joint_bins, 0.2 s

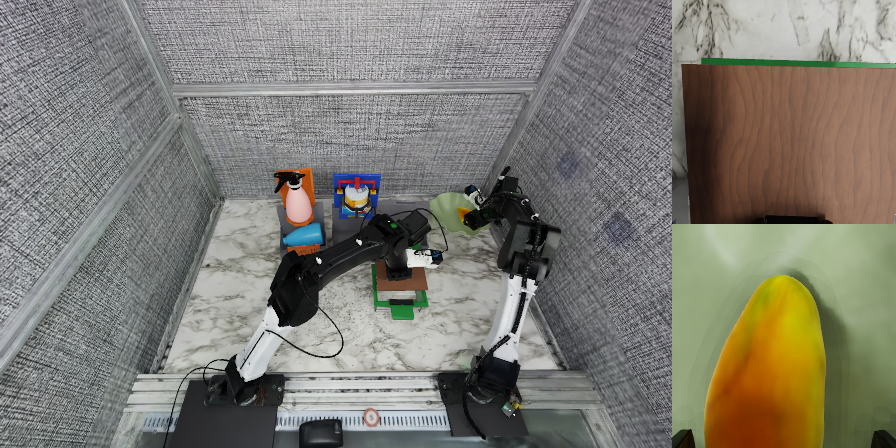R joints -20 140 118 -38 -13 -46, 569 -473 57, 54 3 -84, 42 -88 23, 81. L joints -56 129 125 -67 5 34, 275 -127 141, 12 -29 -95, -99 1 -12, 24. Camera -156 56 856, 66 1 -75, -1 -100 -2

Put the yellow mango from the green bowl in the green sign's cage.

128 131 130 129 128 129 224 128 128 128 128 128 128 0
